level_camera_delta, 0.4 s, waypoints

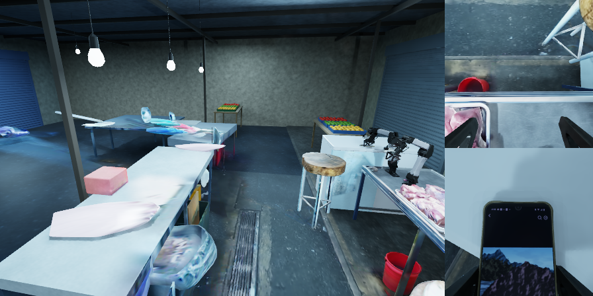R 1872 864 2842, -13 90 41, 95 -1 33, 76. L 1609 778 2069, -46 88 10, 18 -2 98, 92. Camera 1082, 0 30 95, 100 0 0

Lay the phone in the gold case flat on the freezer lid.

R518474570515501506459
